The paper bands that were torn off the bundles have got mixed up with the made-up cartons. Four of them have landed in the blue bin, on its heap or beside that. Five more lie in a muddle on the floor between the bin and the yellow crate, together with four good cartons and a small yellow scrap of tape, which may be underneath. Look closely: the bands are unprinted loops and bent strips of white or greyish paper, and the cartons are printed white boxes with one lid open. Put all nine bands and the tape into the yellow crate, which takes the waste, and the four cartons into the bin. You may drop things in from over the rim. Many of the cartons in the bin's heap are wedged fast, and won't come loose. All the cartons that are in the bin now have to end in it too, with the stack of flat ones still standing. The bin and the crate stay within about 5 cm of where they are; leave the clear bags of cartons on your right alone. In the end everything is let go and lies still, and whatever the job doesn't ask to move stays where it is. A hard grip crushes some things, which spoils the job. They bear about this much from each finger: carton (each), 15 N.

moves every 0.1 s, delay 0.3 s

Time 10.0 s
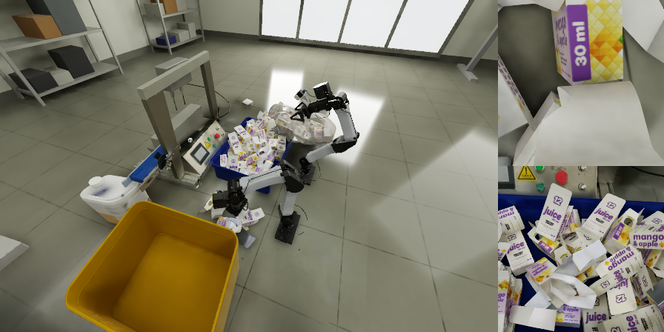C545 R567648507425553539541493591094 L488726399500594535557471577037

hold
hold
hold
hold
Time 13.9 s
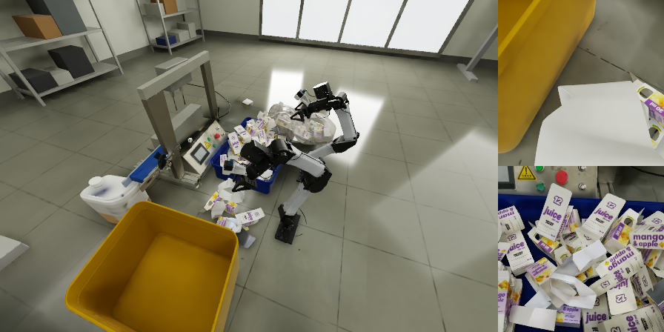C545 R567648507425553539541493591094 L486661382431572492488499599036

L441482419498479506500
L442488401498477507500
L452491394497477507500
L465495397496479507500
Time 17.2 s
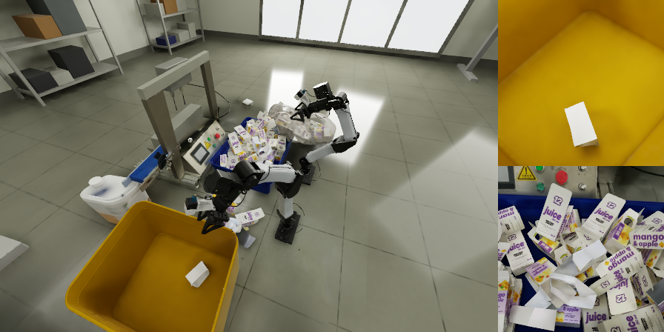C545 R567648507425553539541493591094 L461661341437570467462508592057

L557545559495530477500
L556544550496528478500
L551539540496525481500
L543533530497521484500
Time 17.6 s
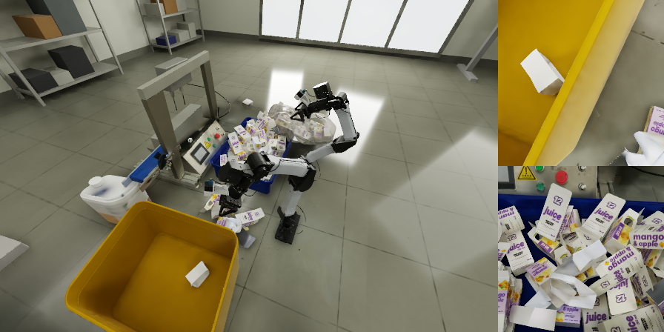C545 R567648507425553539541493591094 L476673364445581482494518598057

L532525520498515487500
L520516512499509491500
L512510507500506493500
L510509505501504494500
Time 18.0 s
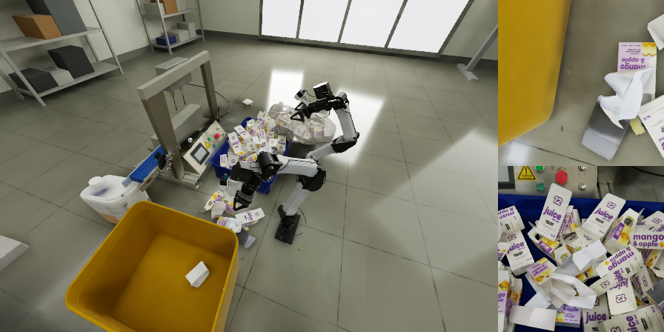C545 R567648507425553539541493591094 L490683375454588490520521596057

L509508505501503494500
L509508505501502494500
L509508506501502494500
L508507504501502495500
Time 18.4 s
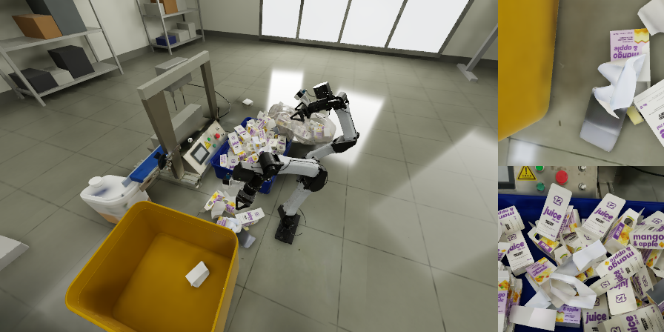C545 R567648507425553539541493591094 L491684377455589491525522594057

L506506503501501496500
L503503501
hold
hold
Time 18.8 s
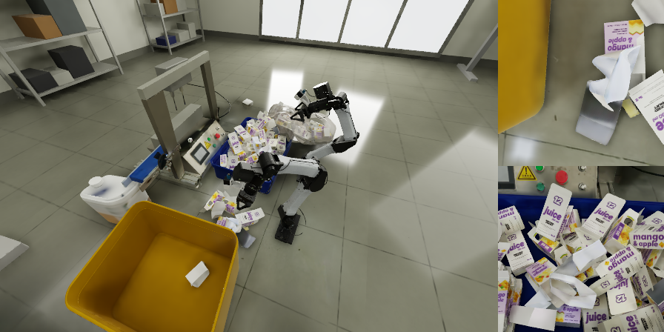C545 R567648507425553539541493591094 L493685377458591492527521594057

hold
hold
L494508502499501497500
L482530508496503487500
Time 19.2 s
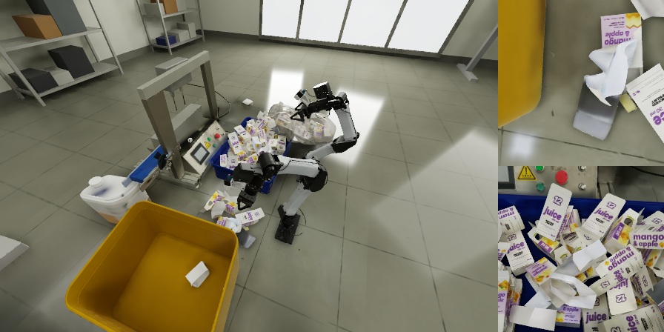C545 R567648507425553539541493591094 L494686378460591492528520594057

L471558517490505475500
L468578523482507468500
L472580521476506470500
L482557511477503482500
L490521499483499496500
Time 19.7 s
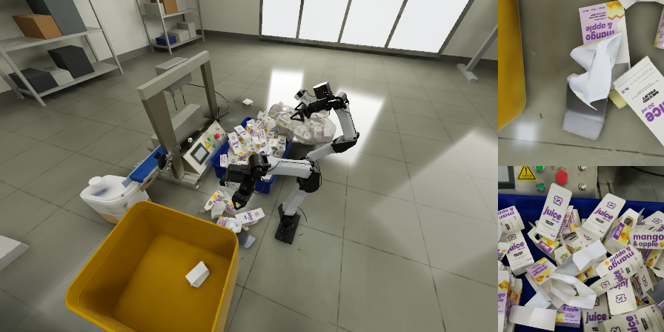C545 R567648507425553539541493591094 L489697384476597492540517590057

L495500491490496503500
L497495488493495504500
L499496491495496503500
L499496492496496502500
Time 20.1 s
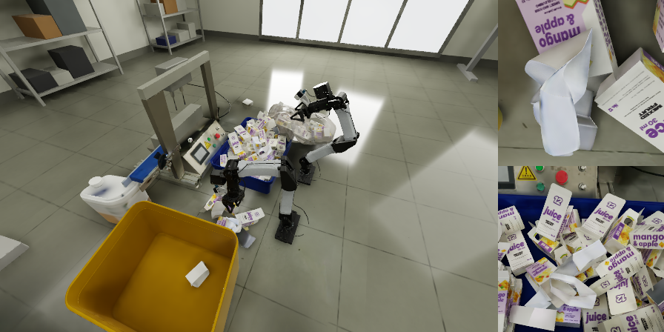C545 R567648507425553539541493591094 L484717392499597477554520581057

L500496493496497502500
L500497494497497502500
L500497496498498501500
L501498497
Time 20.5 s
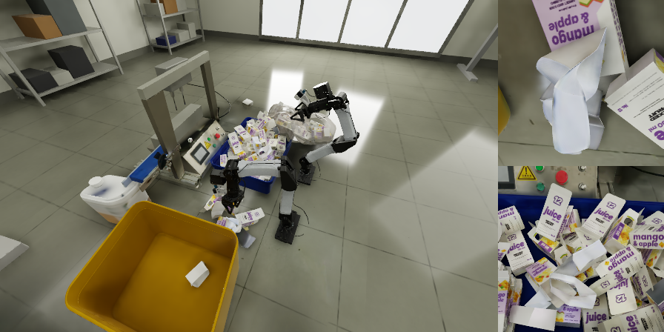C545 R567648507425553539541493591094 L483716391497596473552524582057

L501498498
L501498499
hold
hold
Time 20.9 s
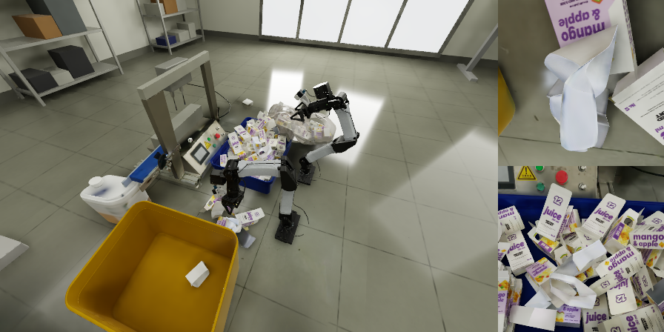C545 R567648507425553539541493591094 L483716389497596471550527582057

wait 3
L500514496
L499525492
L498532490
L494530492
L491525495501503503500
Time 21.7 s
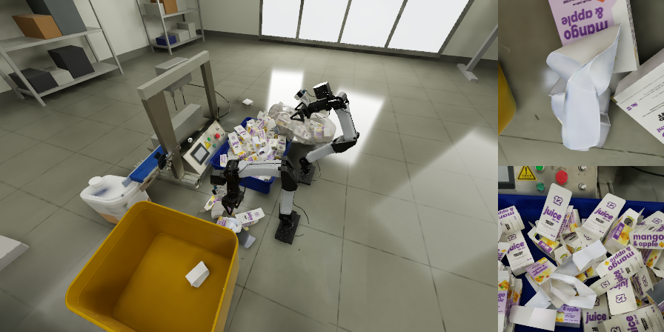C545 R567648507425553539541493591094 L483716389496596471549527583057

L490522496501503503500
L491519497500503502500
L492516498500503502500
L493515498
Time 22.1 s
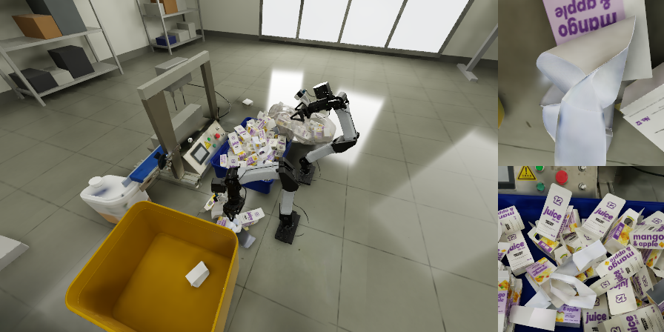C545 R567648507425553539541493591094 L484726385499596471548526584057

L495515498
L496514497
L496515497
L497514498
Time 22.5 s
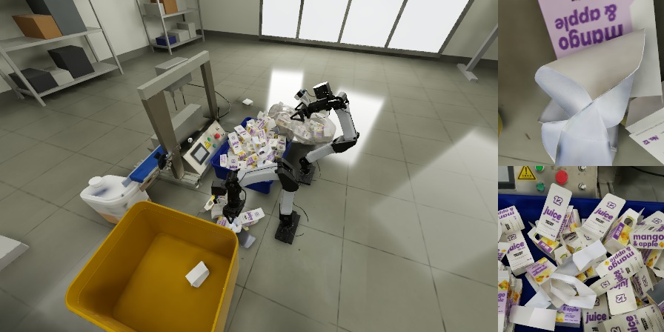C545 R567648507425553539541493591094 L483729384497596471548527583057

L497511499500502499495
L497509500500502499495
L498509500500502499495
L498508500500502499495
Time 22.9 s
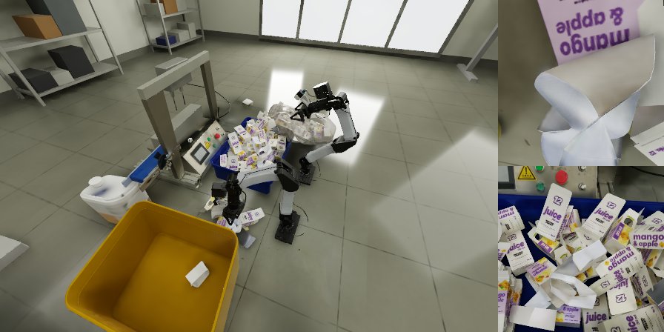C545 R567648507425553539541493591094 L483731384496596471548527583056

L499508500500502498495
L499507500500501498495
L499506500500501498495
L500504500500500499495
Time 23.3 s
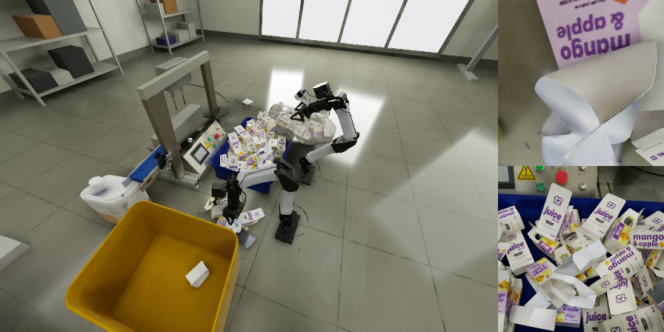C545 R567648507425553539541493591094 L482732384495596471549528583049

L500501500500500500495
L501500500500500500495
L500500500500500500495
L500500500500500500495
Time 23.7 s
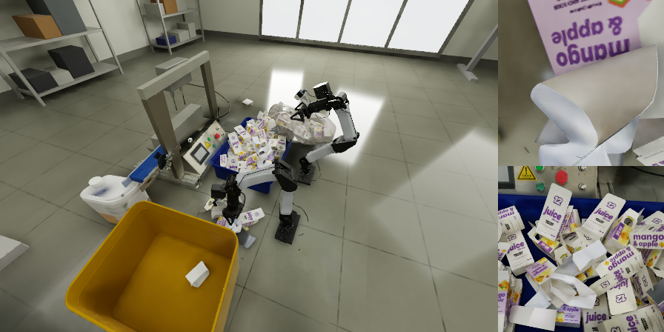C545 R567648507425553539541493591094 L482733383496596471550527582041

L500499500500500500495
L500500500500500500495
L500500500500500500495
L500499500500500500495
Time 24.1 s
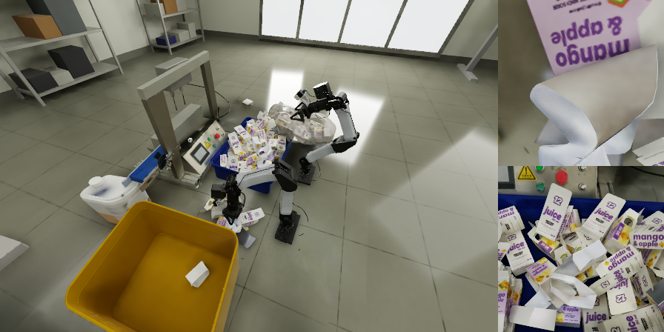C545 R567648507425553539541493591094 L482734383496596471550527582034

L500499500500500500495
L500500500500500500495
L500500500500500500495
L500500500500500500495
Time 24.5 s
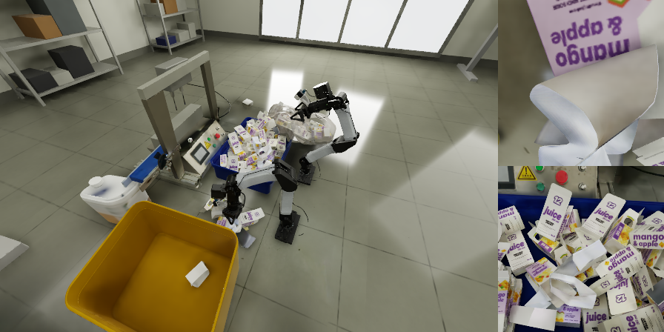C545 R567648507425553539541493591094 L482734383496596471550527582029

L500499500500500500495
L500500500500500500508
hold
hold
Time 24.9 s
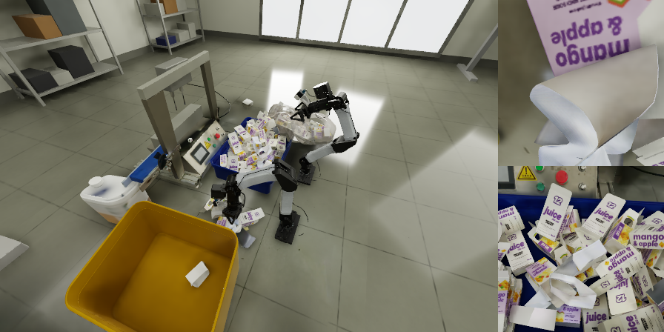C545 R567648507425553539541493591094 L482734383496596471550527582025

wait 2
L501483502
L501466505500502501500
L501445506502500504500
L502432507504498508500
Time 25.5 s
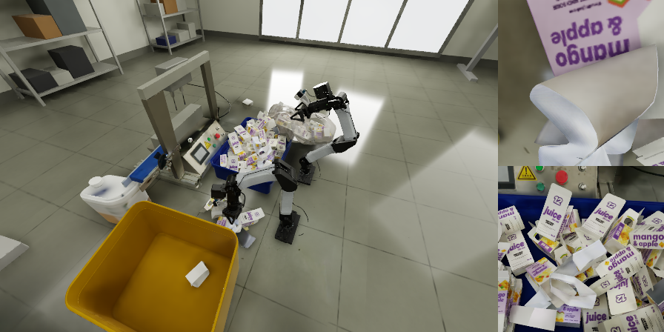C545 R567648507425553539541493591094 L482733383496596471550527582025

L507430505506493513500
L512434504509489515500
L514444503511487516500
L512450501512485517500
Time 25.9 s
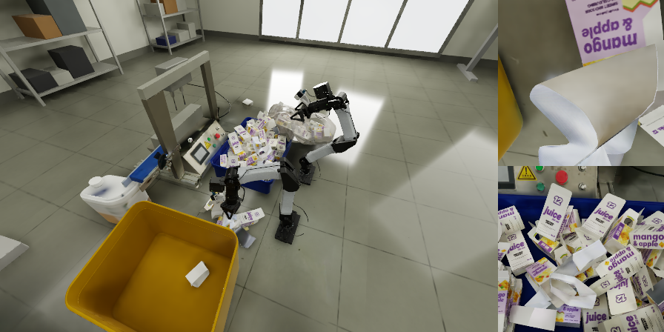C545 R567648507425553539541493591094 L480719384490596472548529583025

L509453501513484519500
L506452502514485520500
L504450502514485522500
L503449502514485523500
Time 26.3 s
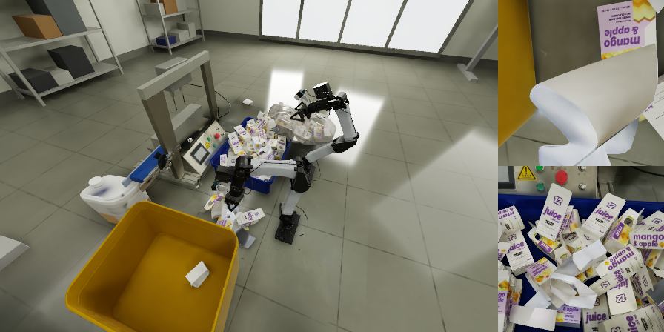C545 R567648507425553539541493591094 L483701383477595478533529590025

L503449502514486523500
L502448502515487523500
L501447502515487524500
L501447503515488525500
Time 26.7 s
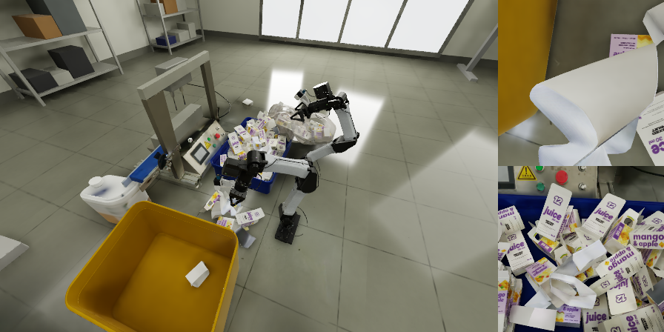C545 R567648507425553539541493591094 L484689382464592483516524596025

L502445503514489525500
L501443502514489526500
L498456503511493520500
L496472505508496514500
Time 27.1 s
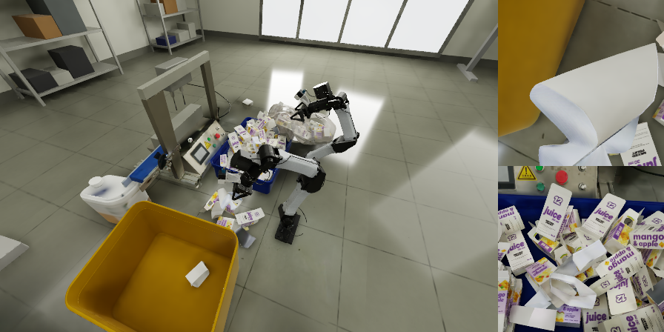C545 R567648507425553539541493591094 L486674380446583487496513599025

L494484506505499509500
L493487505504500508500
L494488504503501507500
L494487504502501507500
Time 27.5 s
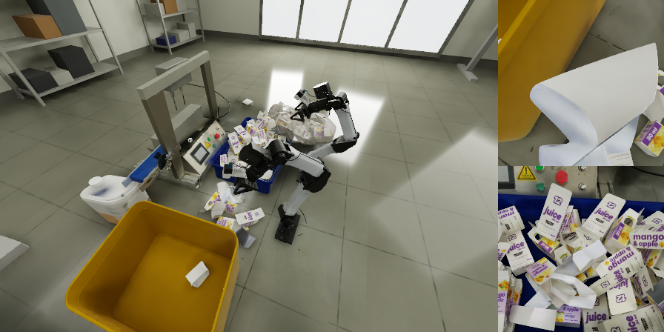C545 R567648507425553539541493591094 L487664380436576489487503599025

L495489503502501507500
L496490502501500506500
L498492501500500504500
L500496500
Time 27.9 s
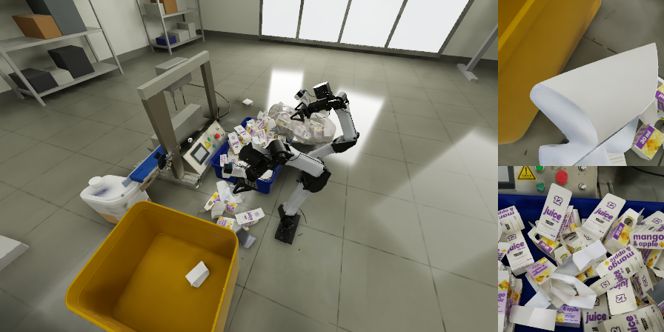C545 R567648507425553539541493591094 L486663380434574491487501599025

hold
hold
hold
hold
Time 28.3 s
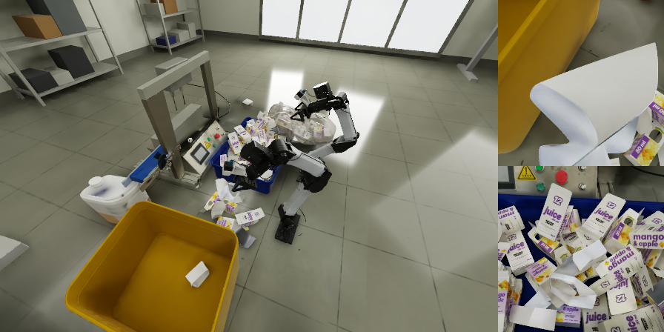C545 R567648507425553539541493591094 L485661381431571491487499599025

L496499495500499500500
L483494482500494501500
L465488463499489502500
L448485440499484503500
L440487419498480504500
L441494403498478504500
L451500396498478504500
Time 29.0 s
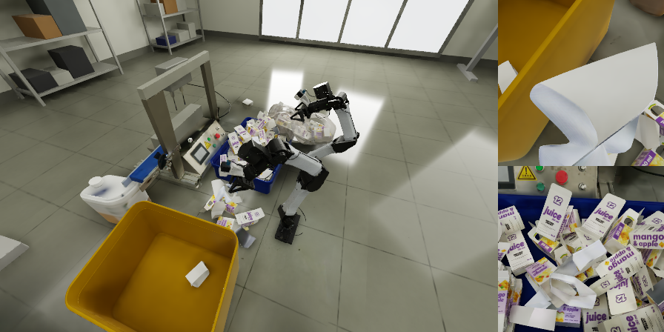C545 R567648507425553539541493591094 L480656374429569486479499598025

L465499399497480505500
L478502414497483505500
L487505441498489503500
L494506470499495501500
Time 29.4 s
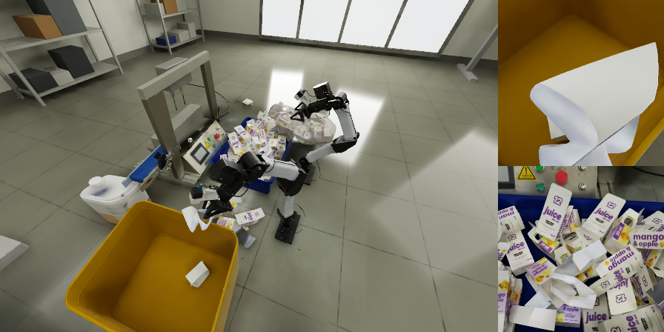C545 R567648507425553539541493591094 L460656343433567467455499589025

L496501489
L498500496
L498501496
L498503496
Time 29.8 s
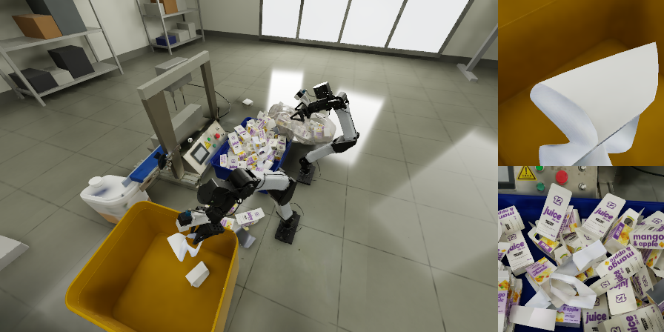C545 R567648507425553539541493591094 L455657325436565458445499583025

L498504496
L498504496
L499504496
L499504497
L500503498
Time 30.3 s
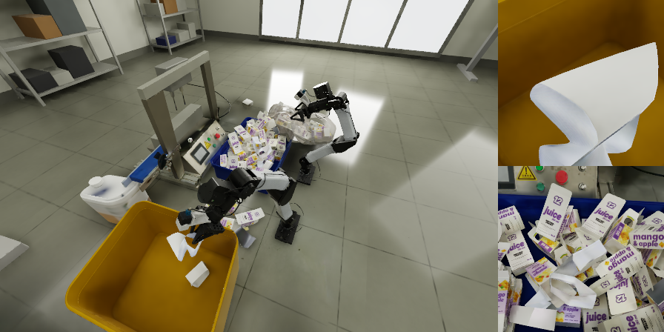C545 R567648507425553539541493591094 L455656324435564458445499583025

L500502499
hold
hold
hold
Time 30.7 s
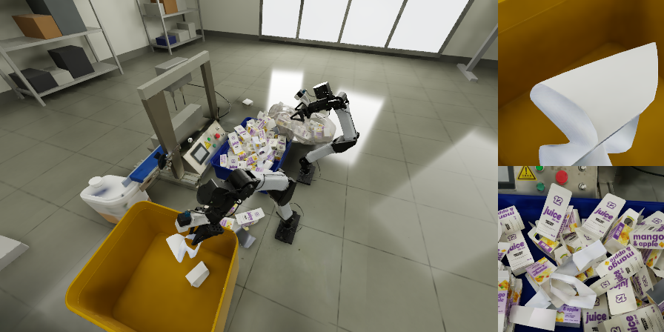C545 R567648507425553539541493591094 L455657324436564458444499583025

hold
hold
L500500501500500500526
L500500500500500500526
L500500500500500500514
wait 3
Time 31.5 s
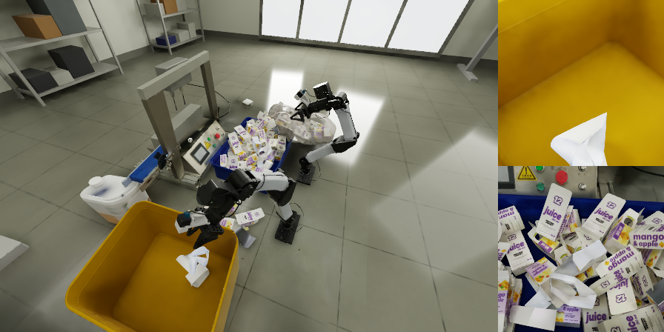C545 R567648507425553539541493591094 L455657323436564458444499583050

hold
hold
hold
hold
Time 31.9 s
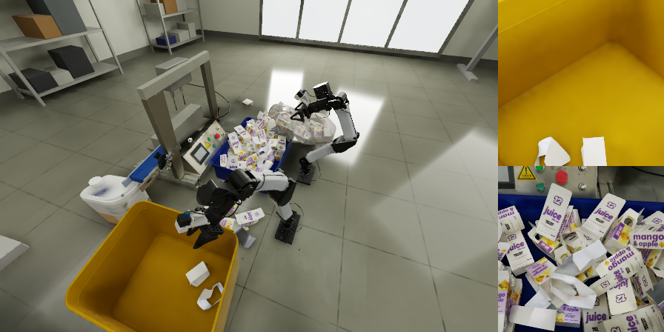C545 R567648507425553539541493591094 L455657323436564458444499583050

hold
L501501504500501499500
L503504514500504497500
L508509529500508493500
L515513548499513489500
L525512565498518487500
